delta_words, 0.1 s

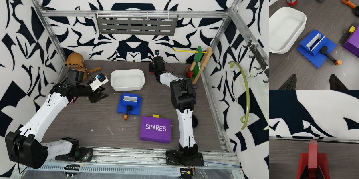R 151 810 792, -1 44 90, 100 0 1, 10. L -163 690 455, 66 66 36, 49 -1 -87, 50. Camera 925, 0 82 57, 100 0 0

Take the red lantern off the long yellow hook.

R left 3 down 15 away 16 tipaway 4 ccw 2 close 10 L right 0 tipaway 0 close 1
